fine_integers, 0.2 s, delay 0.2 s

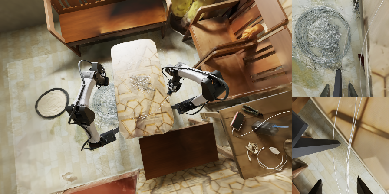R 173 -301 53, -43 15 -89, 73 64 -25, 45. L 442 209 52, 7 -2 -100, -37 -93 -1, 22. Camera 99 -25 886, 13 -5 -99, -37 -93 0
17297,-30053,5281,-11623,-24029,794,4511,44211,20913,5177,30797,-5837,1110,2237

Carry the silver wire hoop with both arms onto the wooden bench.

16540,-29581,3580,-11599,-24096,767,4558,43216,21059,2310,30961,-5913,494,2218
